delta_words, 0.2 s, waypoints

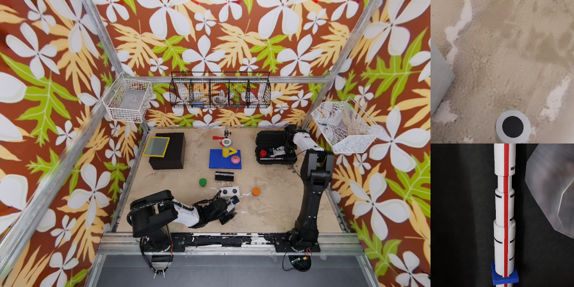R 430 867 587, 12 99 10, 2 -11 99, 23. L 79 881 277, 67 65 36, 46 1 -89, 52. Camera 896, -1 78 63, 100 1 0

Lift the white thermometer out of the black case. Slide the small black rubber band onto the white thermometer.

R left 1 down 6 tipaway 0 open 1 L up 1 near 1 tipaway 0 close 1
